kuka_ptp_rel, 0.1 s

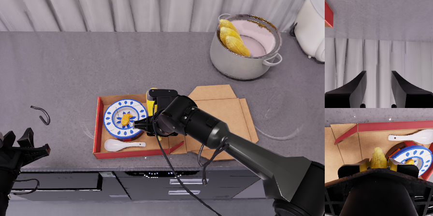R joints 48 100 -83 -5 57 47, 290 -1 102, 30 20 -93, -6 98 19, 36. L joints 8 34 -32 4 27 -4, 232 339 203, 91 16 -39, -17 98 0, 37. Camera -8 -2 711, 52 -2 -85, -3 -100 0

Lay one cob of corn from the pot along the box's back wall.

R: PTP_REL {A1 -0.02, A2 -0.06, A3 0.33, A4 0.02, A5 -0.32, A6 -0.02}
R: GRIP(0.0)
L: GRIP(36.5)
